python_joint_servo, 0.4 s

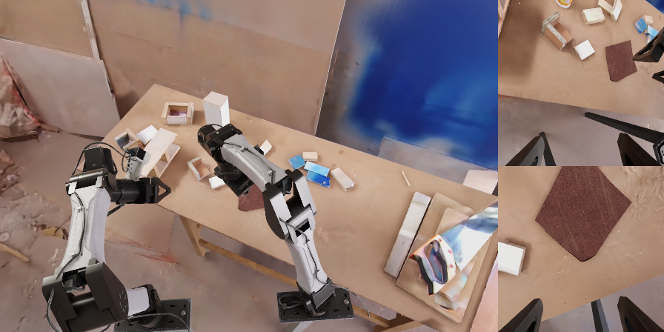R joints 34 119 109 -81 10 86, 340 -29 133, 7 -16 -99, -78 -62 5, 71. L joints 12 75 67 -60 35 16, 296 201 205, 40 -49 -77, -26 -87 42, 70. Camera -151 -45 959, 56 -2 -83, -6 -100 -1
right.servo_j([0.598, 2.077, 1.910, -1.422, 0.180, 1.500])
right.gripper.move(0.071)
left.servo_j([0.217, 1.317, 1.166, -1.046, 0.616, 0.278])
left.gripper.move(0.070)

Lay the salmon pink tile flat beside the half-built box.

right.servo_j([0.608, 2.027, 1.913, -1.441, 0.214, 1.491])
right.gripper.move(0.072)
